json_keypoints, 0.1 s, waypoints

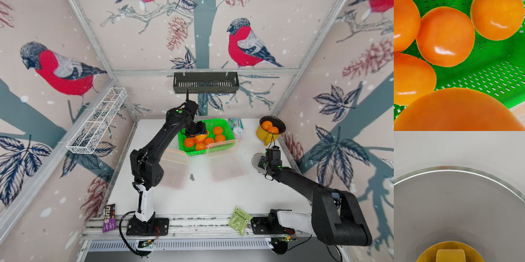R 317 -373 47, 57 -34 -75, -49 -87 3, 44. L 421 40 208, 23 -43 -87, -7 -90 43, 71. Camera -50 58 804, 64 0 -77, -1 -100 -1
{"right": {"points": [248.6, -331.4, 136.4, 332.3, -344.9, 45.6, 301.1, -400.6, 47.6]}, "left": {"points": [393.2, 91.9, 312.7, 417.7, -1.2, 227.8, 424.3, 80.8, 188.6]}}

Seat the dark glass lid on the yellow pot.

{"right": {"points": [254.5, -332.9, 129.2, 342.6, -344.6, 42.5, 312.5, -400.5, 42.7]}, "left": {"points": [400.1, 97.7, 309.1, 409.1, 10.8, 216.8, 445.8, 82.4, 191.4]}}
